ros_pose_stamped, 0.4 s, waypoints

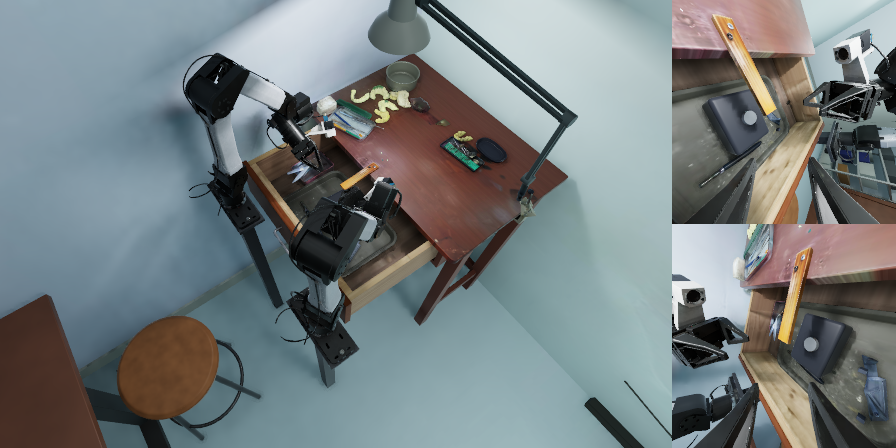R 265 6 54, 20 80 -57, 26 -60 -75, 52. L 255 147 63, 16 -83 -53, -38 -55 75, 54. Camera -129 -483 1002, 29 41 -87, 81 -58 -1
right_pose: {position: {x: 0.2648, y: 0.0060, z: 0.0541}, orientation: {x: -0.883, y: -0.071, z: -0.150, w: 0.439}}
right_gripper: {position: 0.0520}
left_pose: {position: {x: 0.2554, y: 0.1472, z: 0.0633}, orientation: {x: 0.865, y: -0.133, z: 0.162, w: 0.456}}
left_gripper: {position: 0.0543}

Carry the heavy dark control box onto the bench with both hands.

right_pose: {position: {x: 0.2765, y: 0.0182, z: -0.0127}, orientation: {x: -0.876, y: -0.060, z: -0.175, w: 0.445}}
right_gripper: {position: 0.0516}
left_pose: {position: {x: 0.2803, y: 0.1489, z: -0.0106}, orientation: {x: 0.860, y: -0.129, z: 0.198, w: 0.453}}
left_gripper: {position: 0.0530}
